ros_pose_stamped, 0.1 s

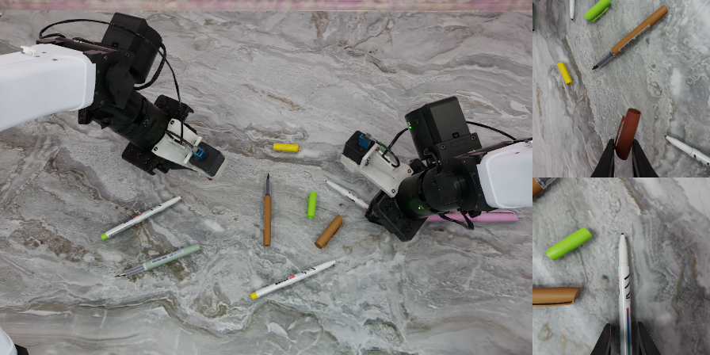R 293 -150 15, 29 38 -88, 79 -61 0, 22. L 341 117 71, 9 -48 -87, -79 50 -36, 15. Camera -111 0 724, 54 2 -84, 2 -100 -1
right_pose: {position: {x: 0.2932, y: -0.1499, z: 0.0147}, orientation: {x: -0.870, y: -0.425, z: -0.223, w: 0.111}}
right_gripper: {position: 0.0222}
left_pose: {position: {x: 0.3407, y: 0.1171, z: 0.0706}, orientation: {x: 0.438, y: -0.862, z: 0.245, w: 0.070}}
left_gripper: {position: 0.0146}

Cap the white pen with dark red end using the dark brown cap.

right_pose: {position: {x: 0.2952, y: -0.1468, z: 0.0106}, orientation: {x: -0.865, y: -0.432, z: -0.227, w: 0.114}}
right_gripper: {position: 0.0215}
left_pose: {position: {x: 0.3400, y: 0.1180, z: 0.0689}, orientation: {x: 0.440, y: -0.862, z: 0.242, w: 0.069}}
left_gripper: {position: 0.0002}
